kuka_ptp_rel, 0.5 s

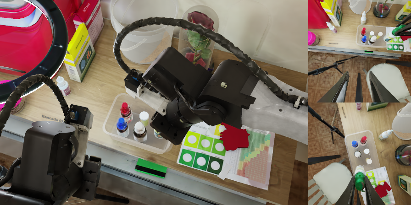R joints 48 113 100 -52 0 0, 318 44 147, 28 31 -91, 74 -67 0, 22. L joints -23 60 50 -45 0 0, 255 201 167, 53 -23 -82, -39 -92 0, 46. Camera 40 107 777, 45 -8 -89, -17 -99 0

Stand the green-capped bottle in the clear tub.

R: PTP_REL {A1 -0.21, A2 2.19, A3 -9.88, A4 13.61, A5 -0.05, A6 -0.13}
R: GRIP(10.9)
L: PTP_REL {A1 0.15, A2 -0.05, A3 -0.13, A4 0.00, A5 0.15, A6 0.11}
L: GRIP(46.8)
